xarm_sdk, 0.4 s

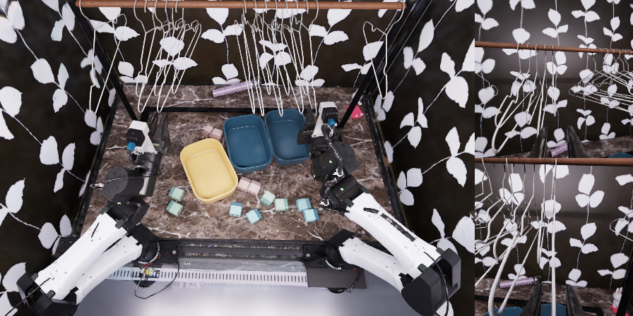R 313 -185 382, 99 8 15, 8 -100 2, 24. L 248 212 416, 92 -17 36, -18 -98 0, 20. Camera -170 9 961, 49 1 -87, 3 -100 0
right.set_servo_cartesian([312.6, -185.1, 382.0, 7.9, -81.1, 176.5])
right.set_gripper_position(214)
left.set_servo_cartesian([248.1, 211.8, 416.1, 0.0, -68.8, 169.4])
left.set_gripper_position(180)

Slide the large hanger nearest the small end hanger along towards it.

right.set_servo_cartesian([310.4, -182.9, 392.0, 2.7, -79.3, 182.7])
right.set_gripper_position(222)
left.set_gripper_position(169)
